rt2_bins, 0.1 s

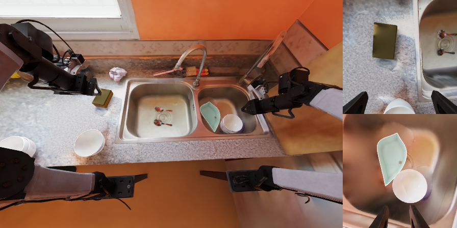R 313 -339 260, 32 19 -93, 17 -97 -14, 31. L 357 382 360, 25 -4 -97, -9 -100 2, 92. Camera 62 56 741, 44 -4 -90, -4 -100 2

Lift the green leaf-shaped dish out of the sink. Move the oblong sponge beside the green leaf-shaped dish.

0 137 129 110 132 130 133 171 136 131 117 128 132 125 0
